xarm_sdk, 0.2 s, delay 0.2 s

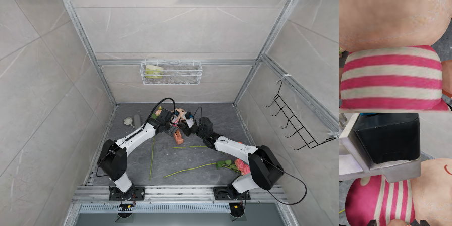R 358 -14 214, 62 74 -27, 77 -64 0, 40. L 370 59 171, 54 -28 -79, -66 -73 -19, 86. Camera -126 62 889, 65 0 -76, 0 -100 0
right.set_servo_cartesian([358.2, -13.6, 214.3, -179.9, -74.3, 49.9])
right.set_gripper_position(361)
left.set_servo_cartesian([370.4, 59.2, 170.6, -166.4, -35.5, -50.1])
left.set_gripper_position(770)

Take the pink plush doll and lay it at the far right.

right.set_servo_cartesian([355.4, -14.3, 210.8, -180.7, -74.0, 50.7])
right.set_gripper_position(360)
left.set_servo_cartesian([374.1, 61.1, 173.5, -165.6, -36.3, -49.7])
left.set_gripper_position(405)
